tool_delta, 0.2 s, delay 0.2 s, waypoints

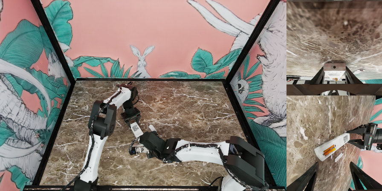R 26 803 342, -31 76 57, -19 -63 75, 74. L -55 863 474, 19 92 -35, 86 2 50, 48. Camera 881, 0 78 63, 100 0 0

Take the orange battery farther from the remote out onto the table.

R506504519522489572481 L502499498500502501483
